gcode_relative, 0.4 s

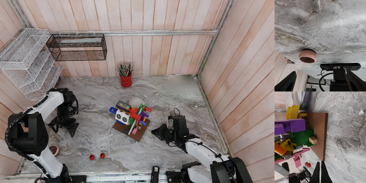R 233 -155 62, 42 70 -58, -27 -51 -82, 1. L 224 337 99, -39 18 -90, -26 -96 -7, 89. Camera -115 -55 858, 63 -1 -77, -3 -100 -1

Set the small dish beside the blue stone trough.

T1 G91 G1 X-0.1 Y0.1 Z0.1 A0.0 B0.0 C0.0 S1.8
T2 G91 G1 X-27.7 Y32.0 Z-17.6 A-3.6 B5.0 C-6.9 S89.1
